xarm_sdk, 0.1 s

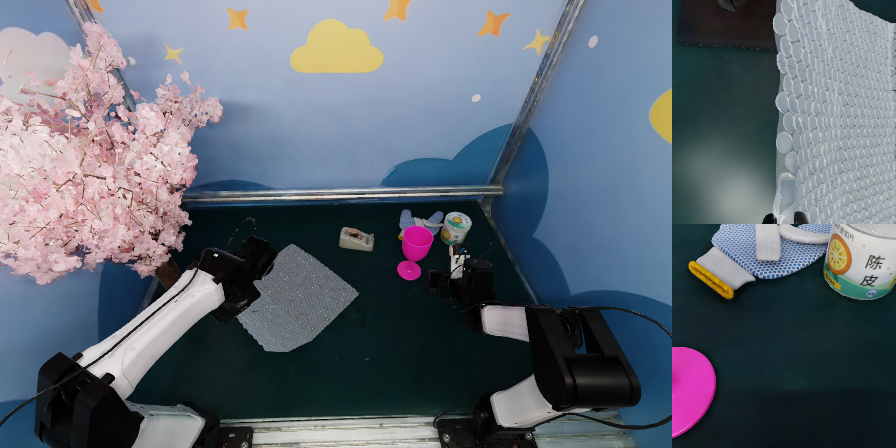R 385 -315 70, 85 -1 -53, 0 -100 1, 97. L 250 262 164, 31 35 -88, 69 -72 -4, 8. Camera -125 17 812, 70 -1 -72, -3 -100 -1
right.set_servo_cartesian([385.3, -314.6, 69.5, 178.9, -57.7, 0.8])
right.set_gripper_position(846)
left.set_servo_cartesian([249.7, 262.1, 163.8, -177.3, -28.0, 42.5])
left.set_gripper_position(72)

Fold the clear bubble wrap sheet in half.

right.set_servo_cartesian([385.3, -314.6, 69.6, 178.9, -57.8, 0.8])
left.set_servo_cartesian([270.9, 234.8, 193.4, -177.9, -27.3, 43.7])
left.set_gripper_position(53)
